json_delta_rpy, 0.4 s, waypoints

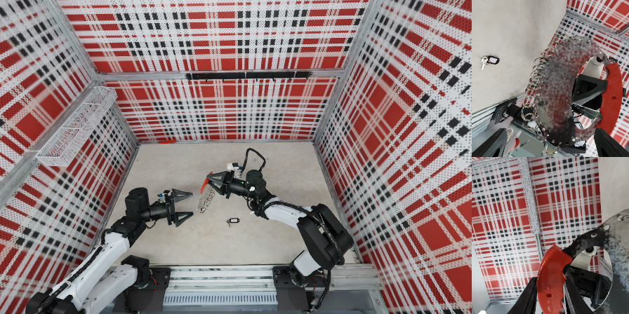R 292 37 263, 29 96 3, -16 8 -98, 28. L 216 118 203, 35 -90 -26, 47 -7 88, 88. Camera -121 -71 894, 64 1 -77, 0 -100 -2

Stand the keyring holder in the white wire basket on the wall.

{"right": {"position": {"x": 0.3, "y": -0.2, "z": -0.9}, "rotation": {"roll": -0.2, "pitch": 0.2, "yaw": 0.0}, "grip": 0.10}, "left": {"position": {"x": 14.8, "y": -48.0, "z": -17.5}, "rotation": {"roll": 0.5, "pitch": -0.6, "yaw": -0.2}, "grip": 0.96}}
